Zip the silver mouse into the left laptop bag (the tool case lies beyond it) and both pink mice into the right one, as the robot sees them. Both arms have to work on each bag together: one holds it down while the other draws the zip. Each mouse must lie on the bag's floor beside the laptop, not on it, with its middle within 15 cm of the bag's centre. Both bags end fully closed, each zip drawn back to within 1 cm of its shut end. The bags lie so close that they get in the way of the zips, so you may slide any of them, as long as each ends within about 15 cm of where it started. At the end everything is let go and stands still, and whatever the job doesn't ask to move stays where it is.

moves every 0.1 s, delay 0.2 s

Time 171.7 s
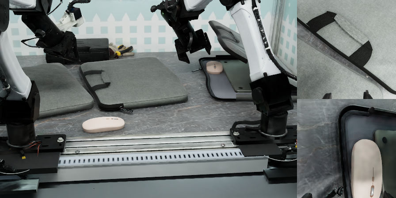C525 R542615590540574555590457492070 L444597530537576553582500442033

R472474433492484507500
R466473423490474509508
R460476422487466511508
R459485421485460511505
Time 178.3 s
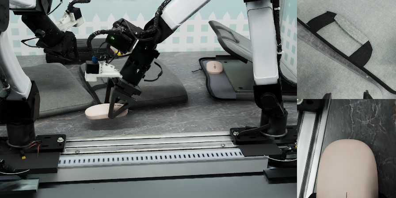C525 R474617488447584487481503598057 L444597530537576553582500442033

R558488551507550484490
R560493550507551484490
R562493552509552486490
R563492553510552487490
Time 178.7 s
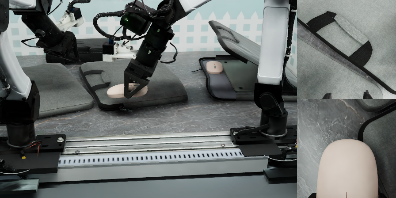C525 R488610501458590513522497597057 L444597530537576553582500442033

R564492554512552488490
R564492554514552489490
R565491555516551490490
R565491557518551491490
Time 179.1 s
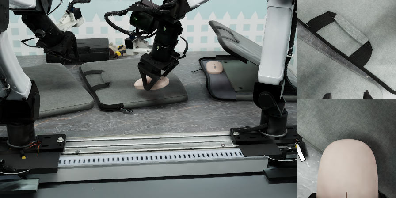C525 R506610517486592536568483571057 L444597530537576553582500442033

R567495560519550490490
R569498561520549489490
R569502563520544490490
R568504563520539491490
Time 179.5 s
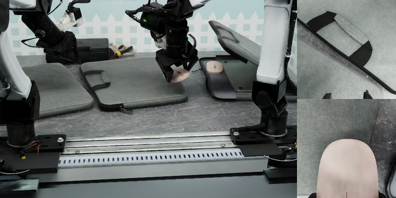C525 R522610531511587547589470534057 L444597530537576553582500442033

R553506555517526493490
R540509545514516494490
R523504528510507496490
R513501515507502496490
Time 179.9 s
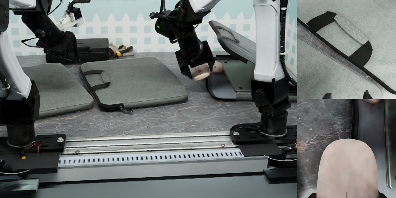C525 R541615548535580549592462496057 L444597530537576553582500442033

R508497508504501495490
R508497505503501495490
R509497504503502495490
R509497503503502495490
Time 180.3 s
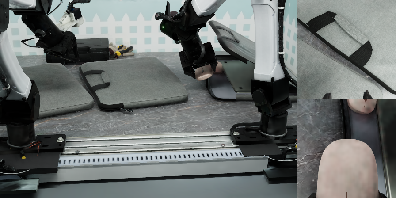C525 R543616552536578552592463491057 L444597530537576553582500442033

R509497503502502495490
R509497502502502494490
R509497502502502494490
R509497502502502494490
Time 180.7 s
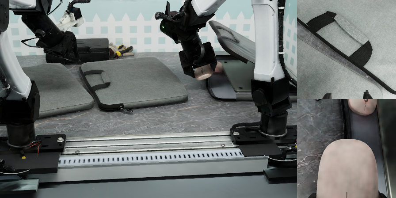C525 R543616552536577552593463491057 L444597530537576553582500442033

R510497502502502494490
R510497502502502494490
R509497502502501495490
R508498501501501496490
R507498501501501496490
R506498501501501496490
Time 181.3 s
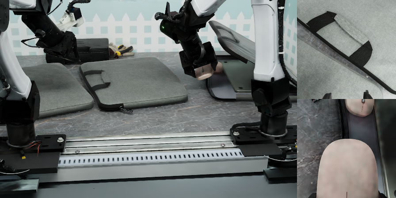C525 R543616553537576553592462491057 L444597530537576553582500442033

R506498501501501496490
R506498501501501496490
R507498501501501496490
R507498501501501496490
R506498501501502497490
R506498501501502497490
R506498501501501496490
R506498500501501496490
R506498500501501496490
R514500504501501497490
R521502507501502497490
R527503509501501497490
R528502510501501497490
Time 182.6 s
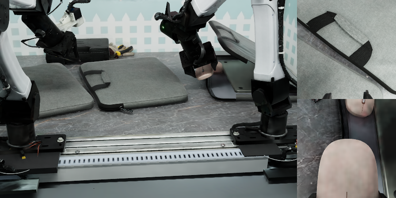C525 R544616553537576553592461491057 L444597530537576553582500442033

R525501511
R522499512
R515501509
R508504505
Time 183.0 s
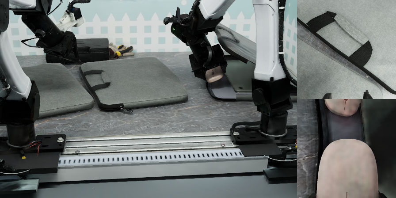C525 R554620556541576551590458490057 L444597530537576553582500442033

R501506502502498502490
R500508501
R500510501
R501513500500500501490
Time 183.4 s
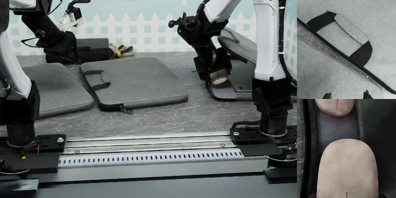C525 R556622556541576551590458491057 L444597530537576553582500442033

R501511500
R502508500
R502499501501500500514
R502493503503501500514
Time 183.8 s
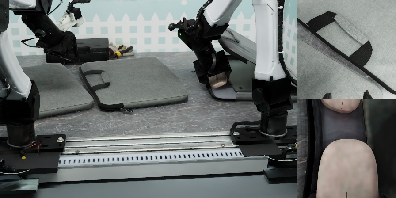C525 R556625557539576552591459491057 L444597530537576553582500442033

R502493503502501500513
R498496502
R498485500
R497474498
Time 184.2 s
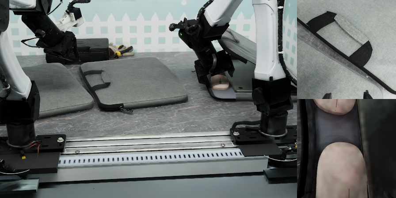C525 R557624557541575552590457490070 L444597530537576553582500442033

R490470496
R483469497502500502500
R475476494
R474483490
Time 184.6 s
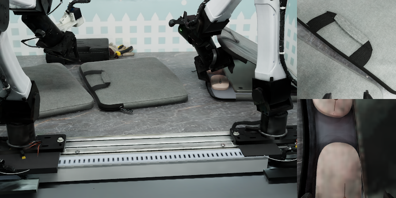C525 R554619557540575553590458491070 L444597530537576553582500442033

R472486487501503500500
R472488487501504499500
R478482491502504498500
R485474496503504497500
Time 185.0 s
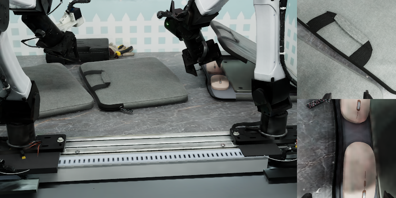C525 R544614555536576554592461493070 L444597530537576553582500442033

R490465501504504497500
R490461503505503496500
R496473500503502496500
R502487498501502495500
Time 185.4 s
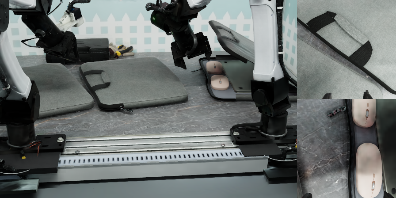C525 R536607554536574556592462492070 L444597530537576553582500442033

R508497496500502495500
R507498498500502496500
R505497499501502497500
R505497499501502497500
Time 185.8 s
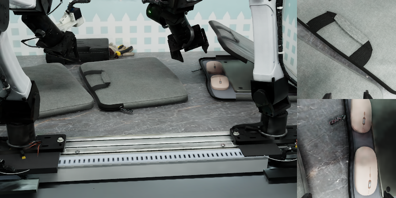C525 R534603554537573557592461491070 L444597530537576553582500442033

R505497500501502497500
R504497500501502497500
R504497500501502497500
R504497500501502497500
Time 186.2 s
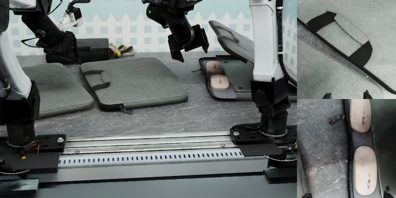C525 R535603554537573557591461491070 L444597530537576553582500442033

R504497501502502498500
R503497501502502498500
R503497501502502498500
R503497501502502498500
R503497501501502498500
R503497501501502498500
R502497501
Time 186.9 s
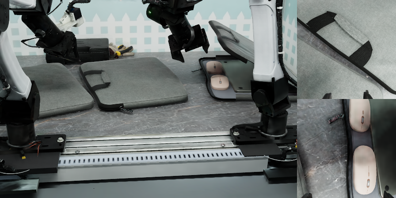C525 R535603554538573557591460491070 L444597530537576553582500442033

R502496501
R502496501
R502496501
R501496501
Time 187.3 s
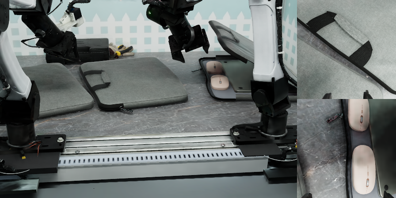C525 R535603554538573556591460490070 L444597530537576553582500442033

R501496501
R501496501
R501496502
R501496502
R501497501
R501498501
R501498500
R498485500
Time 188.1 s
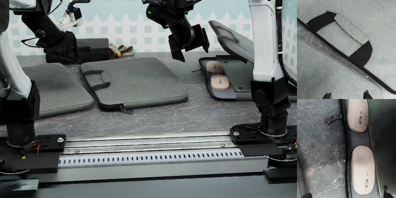C525 R535602554539573557591460490070 L444597530537576553582500442033

R496472499
R497448498501501501500
R503433495501502503500
R524430490499503510508
R542431485497505518508
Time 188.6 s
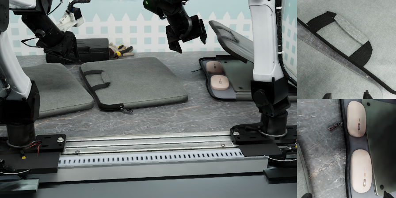C525 R532591555537572558592462489070 L444597530537576553582500442033

R560448482493504524505
R564463483490501526500
R558486485486496525500
R549502487482490523500
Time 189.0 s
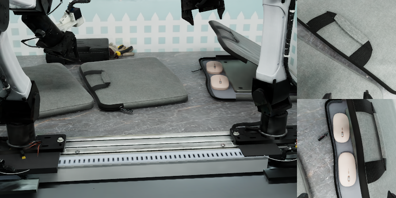C525 R546572554529578556596478480078 L444597530537576553582500442033

R548516490477487521500
R548520492475484520500
R547524502472484516500 L513502508
R544530510469484512500 L526503516500502500500
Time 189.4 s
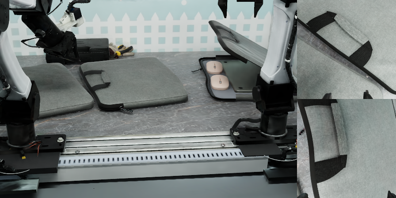C525 R570571552514590541597495477078 L444597530537576553582500442033

R518529517476485508500 L546505531501505501507
R494524519483487506500 L557503544504505501507
R481522508492490506500 L565500554507505500500
R484523502498494505500 L567498557508504500500
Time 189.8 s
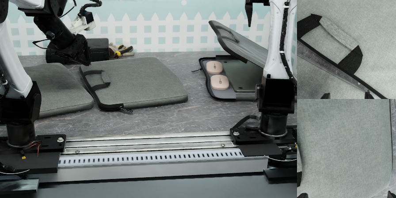C525 R587582560504599513599498485078 L457602534540579546576499435040

R491531496499497504500 L567498558509504499500
R494536497500498504500 L568498558509505499500
R496531502504498503500 L568501556508506499500
R496529505507498503500 L568503554508507499500
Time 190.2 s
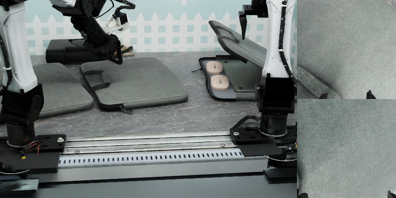C525 R584591559502600506599498489078 L477604547543578544570502429040

R496528505507498503500 L569506552507508499500
R495528506507498503500 L569509549506509500500
R495529506507498503500 L569512548505509500500
R495530506506498503500 L568516545505510501500
